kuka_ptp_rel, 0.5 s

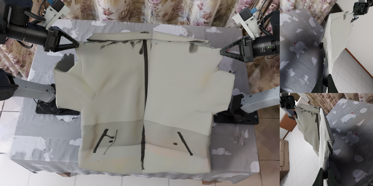R joints 76 60 118 -88 -4 41, 31 -224 458, 13 85 -51, 66 -46 -59, 9. L joints -57 59 118 -90 23 -29, 31 234 461, 10 -87 -48, -69 -41 59, 9. Camera -449 10 1144, 43 2 -90, 5 -100 0

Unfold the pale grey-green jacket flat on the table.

R: PTP_REL {A1 -12.01, A2 0.11, A3 -3.46, A4 -1.19, A5 -6.35, A6 -9.32}
R: GRIP(0.0)
L: PTP_REL {A1 5.63, A2 -0.47, A3 -3.31, A4 -0.62, A5 1.21, A6 6.22}
L: GRIP(0.0)
